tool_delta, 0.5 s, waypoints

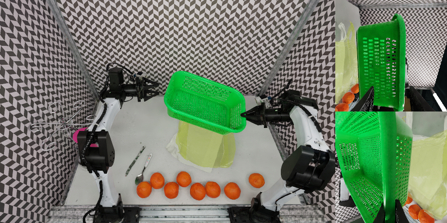R 336 628 475, -80 49 34, 47 87 -13, 11. L -60 557 581, 99 6 11, 6 -100 1, 51. Camera 903, -1 78 63, 100 1 0

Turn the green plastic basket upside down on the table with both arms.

R498490499506500500489 L500503499500501501499
